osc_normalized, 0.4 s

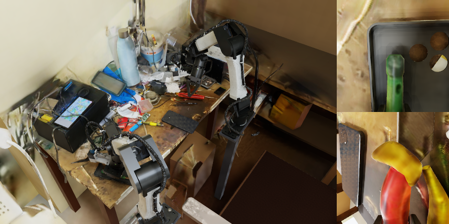R 263 -301 42, -12 66 -75, 28 -70 -66, 26. L 263 235 26, 27 12 -96, 33 -94 -2, 16. Camera -270 593 1040, 40 -54 -74, -80 -60 0

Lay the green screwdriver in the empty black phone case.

[-0.003, 0.005, 0.004, 0.001, -0.003, 0.000, 1.00, 0.001, -0.002, -0.028, -0.004, 0.002, 0.000, 1.00]
